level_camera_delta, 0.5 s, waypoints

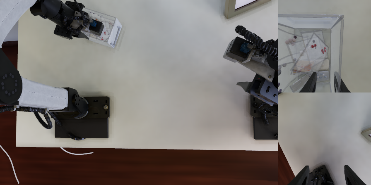R 156 506 70, -40 89 20, 43 -1 90, 60. L -270 659 227, 26 95 -14, -35 -4 -94, 30. Camera 709, -16 99 5, 99 16 0

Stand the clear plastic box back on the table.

R500499500500500501501 L496408510503491499524
